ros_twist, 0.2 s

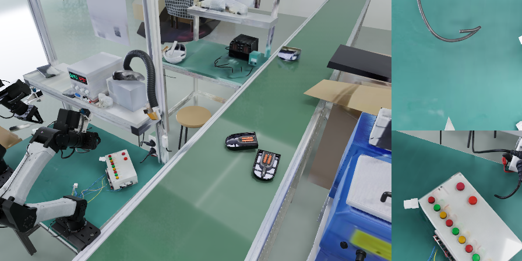R 205 -216 296, 72 27 -64, 36 -93 1, 55. L 191 129 261, 46 -16 -87, 9 -97 23, 10. Camera -316 -1040 1018, 67 43 -60, 54 -84 1

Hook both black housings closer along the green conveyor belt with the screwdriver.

right_twist: {linear: {x: -0.058, y: 0.097, z: 0.011}, angular: {x: -0.02, y: -0.37, z: 0.30}}
right_gripper: {position: 0.049}
left_twist: {linear: {x: 0.004, y: -0.053, z: -0.028}, angular: {x: -0.25, y: 0.33, z: 0.26}}
left_gripper: {position: 0.000}
